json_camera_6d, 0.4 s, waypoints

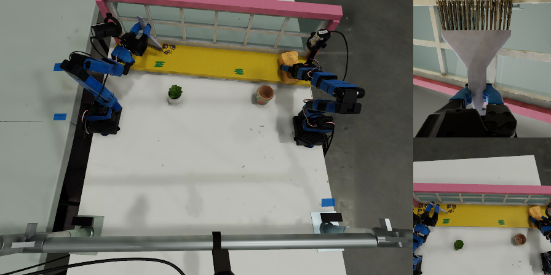R 305 -247 745, -4 -47 88, 100 -3 3, 45. L -200 -346 663, 45 -87 18, -89 -43 14, 19. Camera 668, 2 -33 -94
{"right": {"position": [0.305, -0.247, 0.745], "rotation": [-0.009, -0.883, -0.470, 0.999, -0.028, 0.035], "gripper": 0.045}, "left": {"position": [-0.200, -0.346, 0.663], "rotation": [0.043, 0.220, 0.975, -0.891, -0.432, 0.137], "gripper": 0.019}}

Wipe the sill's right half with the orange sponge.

{"right": {"position": [0.241, -0.254, 0.748], "rotation": [-0.156, -0.863, -0.481, 0.967, -0.234, 0.106], "gripper": 0.034}, "left": {"position": [-0.200, -0.346, 0.662], "rotation": [0.043, 0.220, 0.975, -0.890, -0.434, 0.138], "gripper": 0.000}}
